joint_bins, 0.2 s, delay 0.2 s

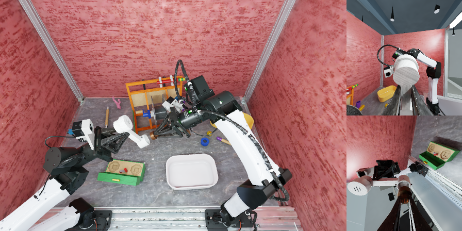R joints 32 89 113 -80 -58 39, 186 -18 403, -19 87 -45, 8 -45 -89, 16. L joints -33 44 36 42 37 -24, 163 81 445, 23 -87 44, -97 -24 4, 18. Camera -131 -60 883, 63 -1 -77, -1 -100 0

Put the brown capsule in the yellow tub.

125 129 132 121 127 122 5 128 128 128 128 128 128 8
